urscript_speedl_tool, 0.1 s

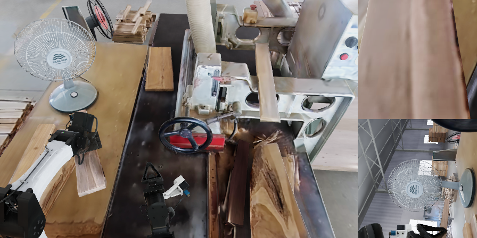R -97 768 473, -23 -12 97, -2 99 12, 94. L -373 808 621, -26 79 56, 92 3 39, 81. Camera 1019, 0 73 69, 100 0 0

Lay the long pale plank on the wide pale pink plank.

speedl(in_tool([0.147, -0.024, 0.003, -0.04, 0.25, 0.00]), a=5) # right
rq_move(0) # right
speedl(in_tool([-0.005, -0.113, 0.070, -0.15, 0.00, 0.23]), a=5) # left
rq_move(89) # left
